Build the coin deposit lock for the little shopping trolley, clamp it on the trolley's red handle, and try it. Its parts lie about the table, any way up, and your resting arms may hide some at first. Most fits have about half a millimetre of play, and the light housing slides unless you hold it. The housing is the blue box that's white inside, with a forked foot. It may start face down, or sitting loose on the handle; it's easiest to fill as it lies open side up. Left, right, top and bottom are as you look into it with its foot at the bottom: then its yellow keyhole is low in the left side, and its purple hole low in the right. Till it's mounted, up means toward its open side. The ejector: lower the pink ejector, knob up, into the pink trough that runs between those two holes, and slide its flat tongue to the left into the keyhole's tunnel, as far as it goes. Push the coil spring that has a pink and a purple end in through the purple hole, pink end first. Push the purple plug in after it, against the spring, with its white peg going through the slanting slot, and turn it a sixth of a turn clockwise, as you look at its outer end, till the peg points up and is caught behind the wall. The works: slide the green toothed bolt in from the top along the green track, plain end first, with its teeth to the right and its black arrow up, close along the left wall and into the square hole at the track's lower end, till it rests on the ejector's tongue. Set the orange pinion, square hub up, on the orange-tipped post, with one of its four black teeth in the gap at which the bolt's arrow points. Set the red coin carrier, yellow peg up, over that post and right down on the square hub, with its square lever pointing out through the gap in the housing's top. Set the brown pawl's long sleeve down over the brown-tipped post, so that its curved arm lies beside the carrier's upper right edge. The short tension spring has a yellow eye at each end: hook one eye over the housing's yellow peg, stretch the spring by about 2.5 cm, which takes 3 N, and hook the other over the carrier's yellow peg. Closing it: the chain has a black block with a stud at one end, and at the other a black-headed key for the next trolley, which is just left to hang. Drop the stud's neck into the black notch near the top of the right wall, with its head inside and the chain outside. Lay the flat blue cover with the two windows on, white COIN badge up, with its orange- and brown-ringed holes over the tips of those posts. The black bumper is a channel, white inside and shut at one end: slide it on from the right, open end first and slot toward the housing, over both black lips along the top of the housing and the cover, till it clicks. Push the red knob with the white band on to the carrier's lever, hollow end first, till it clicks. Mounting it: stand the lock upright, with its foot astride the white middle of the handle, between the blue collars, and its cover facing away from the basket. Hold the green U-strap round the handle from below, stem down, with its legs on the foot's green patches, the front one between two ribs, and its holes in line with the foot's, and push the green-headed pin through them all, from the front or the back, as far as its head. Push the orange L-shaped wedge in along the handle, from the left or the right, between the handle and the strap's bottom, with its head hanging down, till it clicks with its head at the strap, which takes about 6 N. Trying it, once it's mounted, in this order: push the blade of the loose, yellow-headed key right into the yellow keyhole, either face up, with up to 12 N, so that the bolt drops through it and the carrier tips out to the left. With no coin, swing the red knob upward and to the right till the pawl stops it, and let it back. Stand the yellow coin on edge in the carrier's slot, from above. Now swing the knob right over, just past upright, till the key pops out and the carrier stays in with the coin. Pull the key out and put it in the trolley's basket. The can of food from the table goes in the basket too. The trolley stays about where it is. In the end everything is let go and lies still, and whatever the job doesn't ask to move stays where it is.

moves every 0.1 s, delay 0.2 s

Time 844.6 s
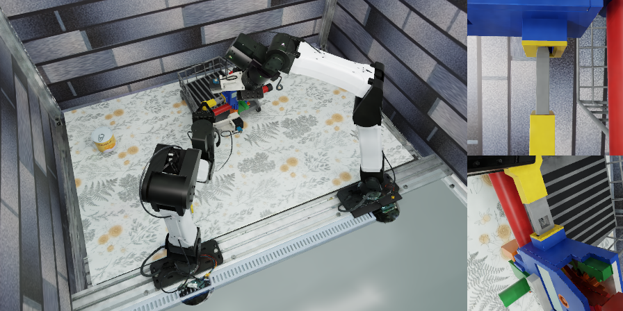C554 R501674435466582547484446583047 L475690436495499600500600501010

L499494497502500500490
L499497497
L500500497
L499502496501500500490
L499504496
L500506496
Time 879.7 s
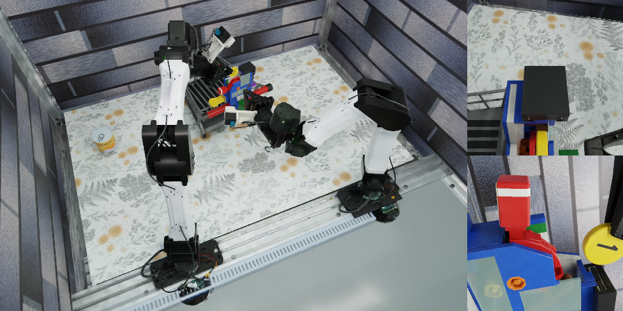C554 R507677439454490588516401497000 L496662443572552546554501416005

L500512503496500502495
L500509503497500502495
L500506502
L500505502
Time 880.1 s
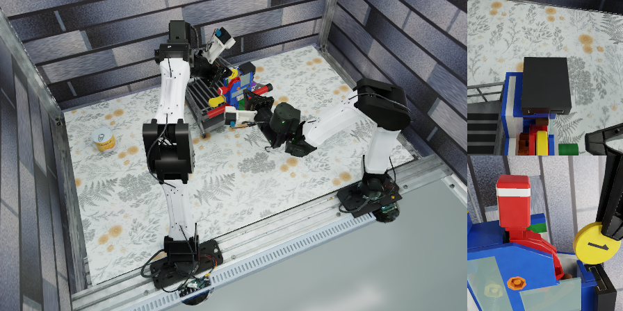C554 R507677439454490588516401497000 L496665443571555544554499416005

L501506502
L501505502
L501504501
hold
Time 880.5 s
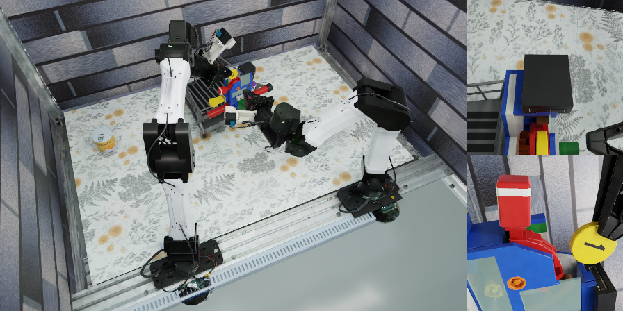C554 R507677439454490588516401497000 L496666444570556544554499416005

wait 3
L500497498501499499495
L500494496
L500497497501498498495
L500500499502498498495
L500499499503498499495
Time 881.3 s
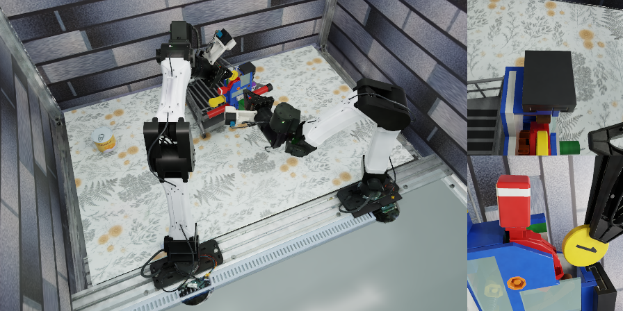C554 R507677439454490588516401497000 L496667444570556544554498416005

L500497498504499499495
L500494498505499499495
L500494497504499499495
L500496498503499499495
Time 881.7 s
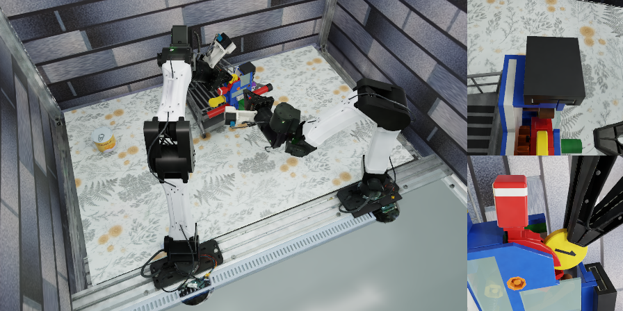C554 R507677439454490588516401497000 L496670444570556543554497416004

L500498498
L500500498502500500495
L500500498
L500500498
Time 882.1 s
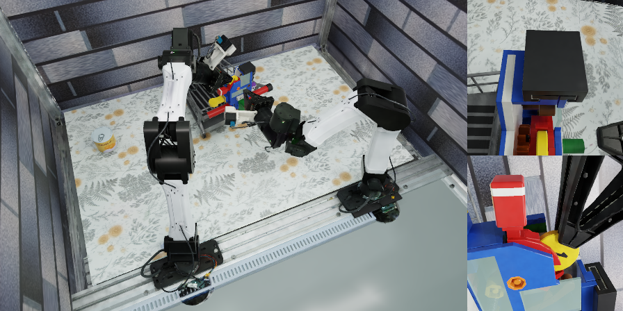C554 R507677439454490588516401497000 L496672444570556544554497416004

hold
L499499498
L499498498
L499498497
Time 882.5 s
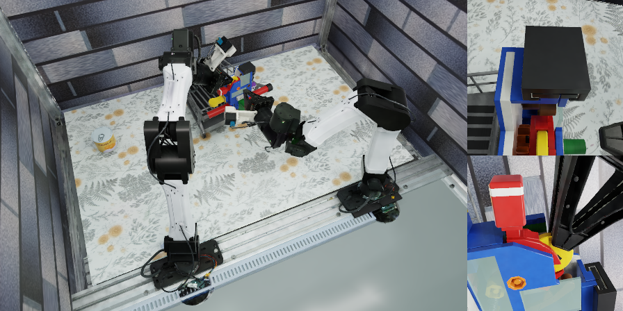C554 R507677439454490588516401497000 L496672444570556544554497416004

L499498497
L499498498
L499498498
L499498498
L499498498
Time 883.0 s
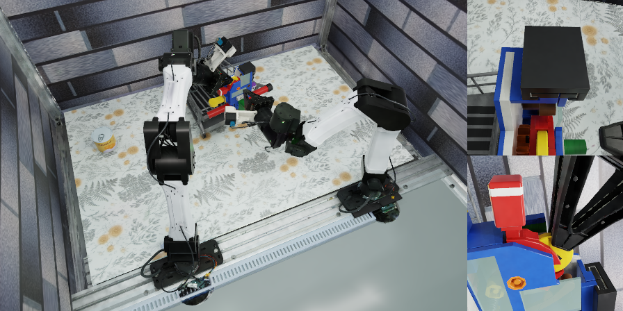C554 R507677439454490588516401497000 L496672444570556544554498416005

L499498498
L499498498
L499498498
L499498498
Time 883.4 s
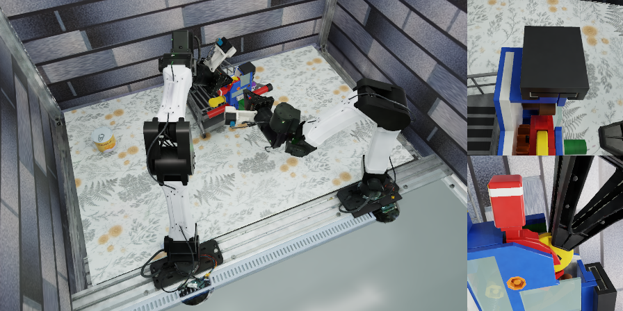C554 R507677439454490588516401497000 L496672444570555545554499416005

L500498498
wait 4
L501500499499501500514
L501500499499501500507
L501500500499501500505
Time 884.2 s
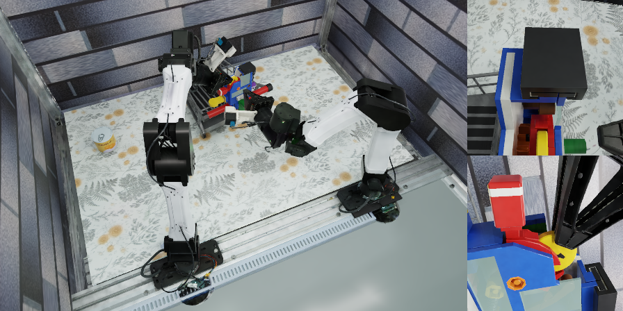C554 R507677439454490588516401497000 L496672444570556545555499416006

L500498502
L500497504
L500498504
L501500503
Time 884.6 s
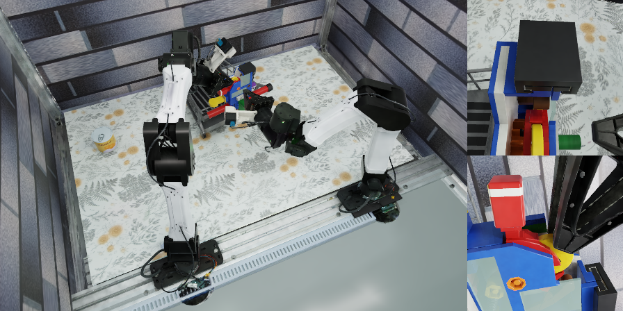C554 R507677439454490588516401497000 L496672443570557544555498416012

L501503503
L501504502
L500504503
L500504503
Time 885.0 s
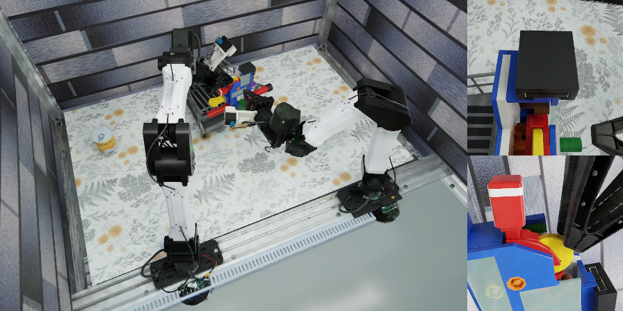C554 R507677439454490588516401497000 L496671443570556544554499416012

L500504502
L500502502
hold
hold
R503507488502498498500 L492493496
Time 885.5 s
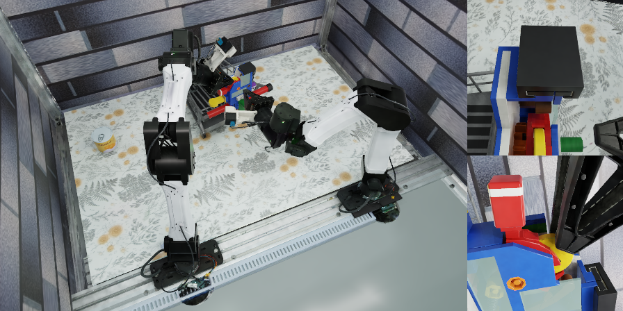C554 R507677439454490588516401497000 L496672443570556544554498416012

R507513475504496496500 L484487490
R493516477506495495500 L477486482497495501500
R474512482507494496500 L473489475494491502500
R468507493506496498500 L478491473493491502500
R461507500505496498500 L481494469491488503500
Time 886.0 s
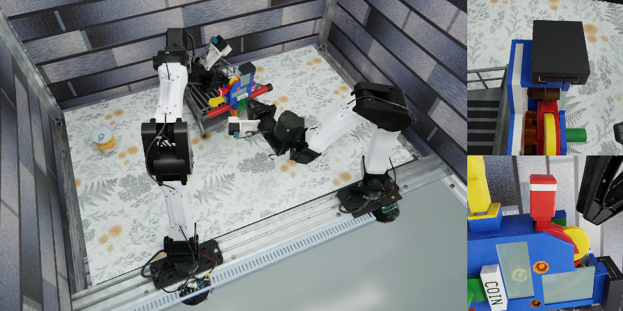C554 R507682434451489586511401494000 L491670442569557545556497417012

R456503502504496499500 L480500469488484504500
R459501503504496500500 L481507472487484504500
R471503501503496499500 L477509471486481505500
R485504499502497498500 L474510468485478505500
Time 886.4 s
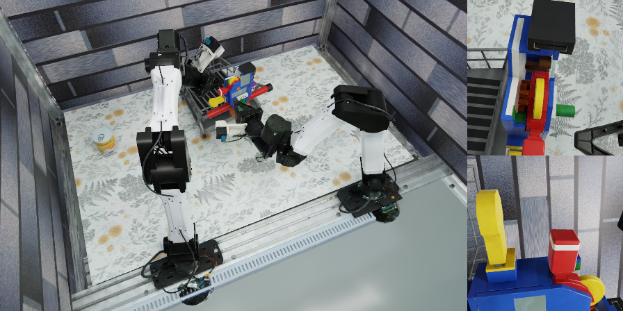C554 R495683435449487585511401491000 L487668435564561547564493423012

R491503499501497499500 L470511464484475506500
R492503499 L469510461484473506500
R492503499 L468510461485472506500
R492503500 L468513460484471506500
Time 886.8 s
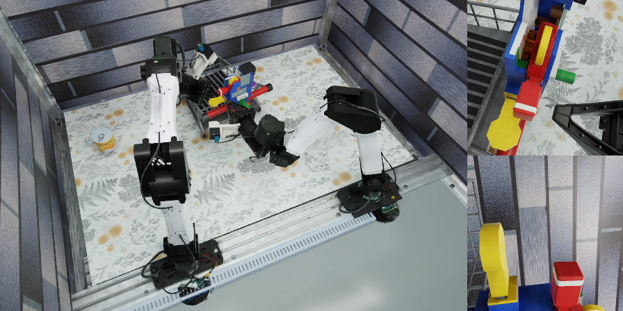C554 R494684435448486584510401490000 L481670427552569550577488437012

R493503500 L467514460485471506500
R495503500 L467515460485470506500
R498502499 L467516459486470506500
L467515458487470507500
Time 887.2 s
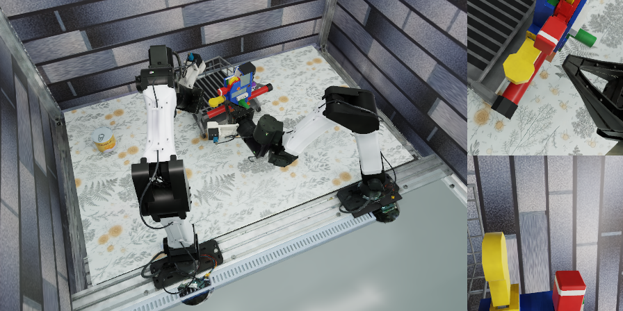C554 R492684435446486583509401490000 L473672416537577552590485459012

L466515457487470507500
L466515456488469507500
L466516455488469507500
L466517454489469507500
